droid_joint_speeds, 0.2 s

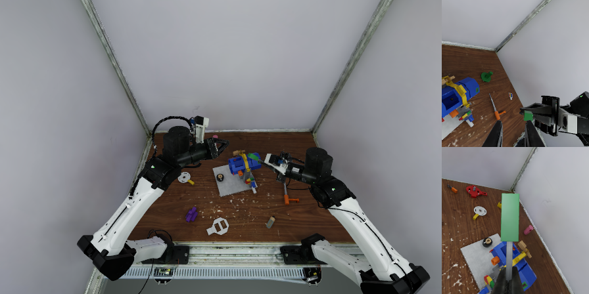R joints 21 55 60 -24 -32 -39, 261 -107 341, 55 78 -30, 80 -39 45, 5. L joints -33 71 86 -31 22 -41, 282 48 433, 54 -80 -25, -47 -54 70, 25. Camera -130 49 910, 64 2 -77, 0 -100 -2

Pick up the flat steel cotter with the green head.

[0.00, 0.00, 0.00, 0.01, 0.00, 0.00, 1.00, -0.19, -0.08, -0.17, 0.11, 0.16, 0.08, 0.75]
